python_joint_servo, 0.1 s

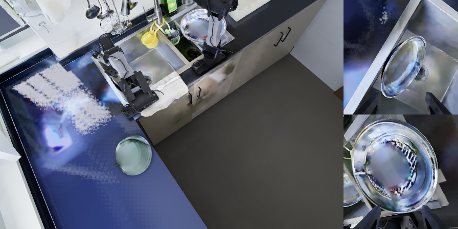R joints -66 87 73 -81 -20 -34, 155 -422 148, 29 22 -93, -48 -81 -34, 61. L joints -5 51 35 -46 -6 -34, 217 239 99, 45 9 -89, 49 -86 16, 64. Camera -511 305 1006, 34 -16 -93, -57 -82 -6
right.servo_j([-1.153, 1.515, 1.280, -1.415, -0.354, -0.599])
right.gripper.move(0.061)
left.servo_j([-0.079, 0.892, 0.605, -0.806, -0.113, -0.598])
left.gripper.move(0.064)

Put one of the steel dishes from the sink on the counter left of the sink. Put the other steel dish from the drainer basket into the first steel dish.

right.servo_j([-1.423, 1.715, 1.223, -1.399, -0.481, -0.760])
right.gripper.move(0.052)
left.servo_j([-0.280, 0.957, 0.433, -0.733, -0.303, -1.020])
left.gripper.move(0.049)
